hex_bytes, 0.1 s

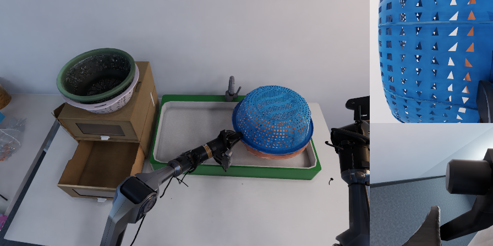R 523 510 359, 84 37 40, 53 -72 -44, 67. L 161 715 477, 89 -2 45, 3 100 0, 4. Camera 889, -5 79 61, 100 6 0

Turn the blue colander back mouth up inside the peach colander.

80080080080080080056D86A72683783F781772FFF
